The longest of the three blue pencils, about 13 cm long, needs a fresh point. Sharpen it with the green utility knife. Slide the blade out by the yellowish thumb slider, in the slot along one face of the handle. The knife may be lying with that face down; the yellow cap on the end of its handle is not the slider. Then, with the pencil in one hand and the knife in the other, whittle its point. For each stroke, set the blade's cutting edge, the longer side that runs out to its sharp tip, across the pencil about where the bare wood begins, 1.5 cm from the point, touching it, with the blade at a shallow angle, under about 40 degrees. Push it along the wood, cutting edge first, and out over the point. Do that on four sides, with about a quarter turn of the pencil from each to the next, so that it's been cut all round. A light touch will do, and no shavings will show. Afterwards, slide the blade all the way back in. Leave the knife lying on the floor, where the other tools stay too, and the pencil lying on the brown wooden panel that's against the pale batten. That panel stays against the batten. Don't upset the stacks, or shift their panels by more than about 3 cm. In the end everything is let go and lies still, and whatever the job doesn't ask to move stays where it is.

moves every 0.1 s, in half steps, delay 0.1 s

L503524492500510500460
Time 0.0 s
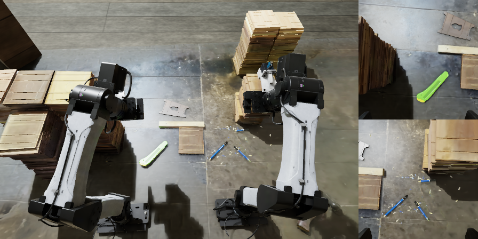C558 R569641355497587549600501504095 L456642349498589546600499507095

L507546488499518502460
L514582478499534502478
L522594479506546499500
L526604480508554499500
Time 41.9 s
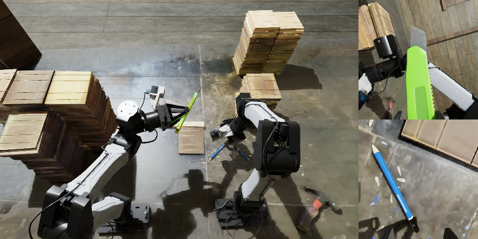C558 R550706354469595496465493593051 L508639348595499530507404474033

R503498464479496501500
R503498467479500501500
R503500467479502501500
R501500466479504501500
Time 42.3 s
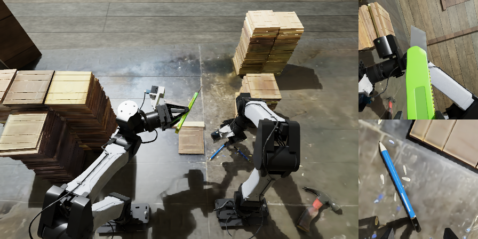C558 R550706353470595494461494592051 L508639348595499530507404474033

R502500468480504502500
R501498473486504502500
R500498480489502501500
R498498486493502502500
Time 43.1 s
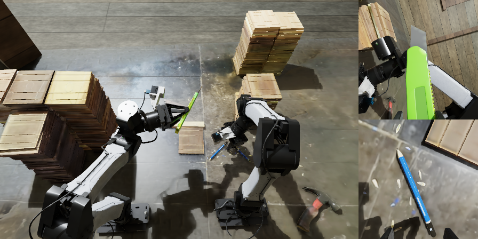C558 R551706349469594486462502593051 L508639348595499530507404474033

hold
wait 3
R494516498
R492530491500502500500
R488546486
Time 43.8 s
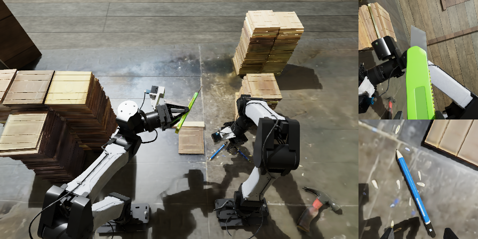C558 R550707348468594486463501593051 L508639348595499530507404474033

R485552483501504498500
R488548496
R489540504
R494530511
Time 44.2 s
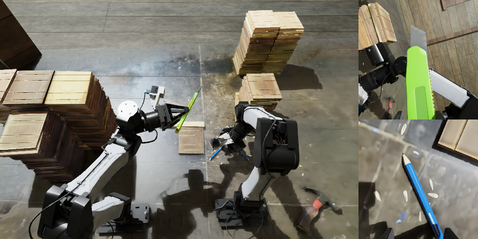C558 R550713345468594485465503594051 L508639348595499530507404474033

R494524508
R493518505
R493512502
R494510501
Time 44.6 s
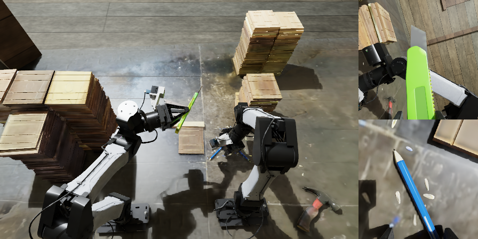C558 R550715346468594487465501594051 L508639348595499530507404474033

R494508498
R494508498
R494508498
R497506498
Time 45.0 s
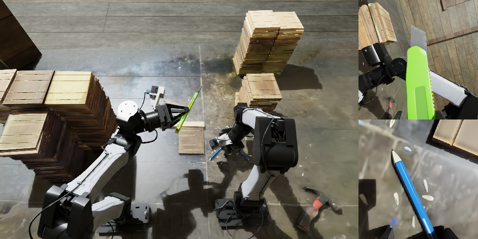C558 R549716346468594487465501594051 L508639348595499530507404474033

hold
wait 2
R501504498
R501506498
R501506498500500500460
